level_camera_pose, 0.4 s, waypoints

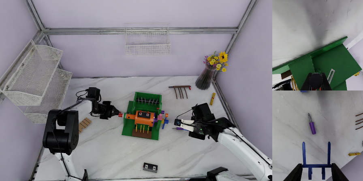R 300 757 377, 1 90 45, 23 -43 87, 48. L -114 809 499, 67 71 24, 13 -43 89, 16. Camera 878, 0 77 64, 100 0 0
R575689344501590545523457587048 L471702375567571524513457589016

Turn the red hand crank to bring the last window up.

R564680347495580560527443578005 L471703375566571526513455589000
